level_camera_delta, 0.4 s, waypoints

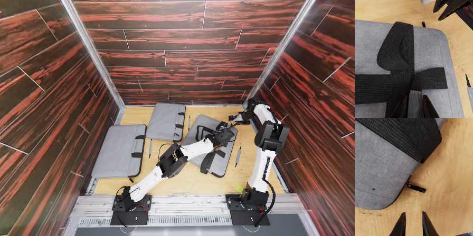R 465 738 546, -15 97 21, -5 -22 97, 24. L 305 725 409, 46 67 58, 85 -15 -51, 20. Camera 801, 0 78 63, 100 1 0

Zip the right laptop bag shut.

R495509502496494496499 L498513501503499504480
